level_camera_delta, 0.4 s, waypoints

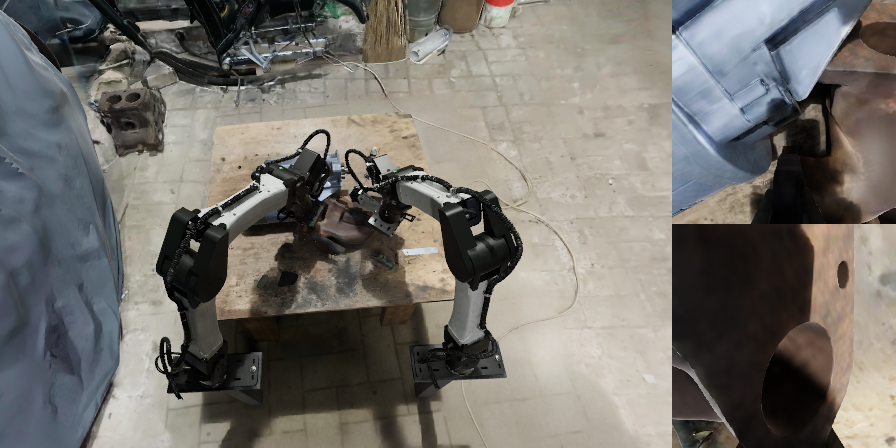R 115 897 523, -5 99 13, 58 -7 81, 29. L -93 846 530, 6 96 29, 89 8 -45, 15. Camera 931, -2 86 51, 100 2 0

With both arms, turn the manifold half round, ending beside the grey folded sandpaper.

R497473506509500504471 L508470503509500494485
